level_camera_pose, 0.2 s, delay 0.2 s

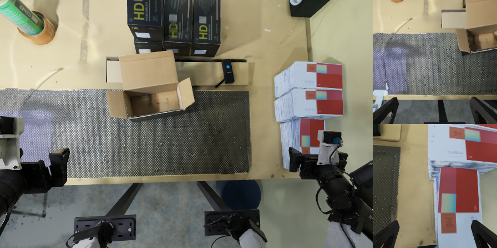R 426 582 -26, 13 82 56, 99 -15 0, 95. L -269 463 -24, -1 89 47, 100 0 1, 95. Camera 769, 9 99 9, 100 -9 0
R607645244513582556599485500095 L433616244499589547600500501095

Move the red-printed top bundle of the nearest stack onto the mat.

R613647247513580559599483501095
